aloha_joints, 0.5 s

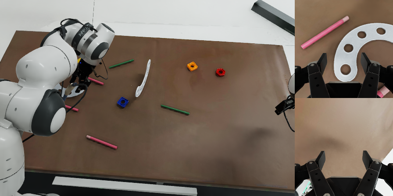R joints 5 -15 -24 -137 -6 122 -39, 429 -557 147, -2 2 -100, 42 -91 -2, 76. L joints -26 36 9 -89 20 88 -145, 545 378 42, -44 53 -73, 80 59 -5, 67. Camera 14 -5 929, 48 2 -87, 6 -100 1
[-0.446, 0.624, 0.156, -1.554, 0.341, 1.540, -2.529, 0.77, 0.082, -0.255, -0.418, -2.391, -0.113, 2.135, -0.674, 0.87]

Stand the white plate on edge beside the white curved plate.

[-0.475, 0.629, 0.179, -1.545, 0.366, 1.534, -2.566, 0.76, 0.079, -0.256, -0.420, -2.367, -0.125, 2.135, -0.681, 0.88]
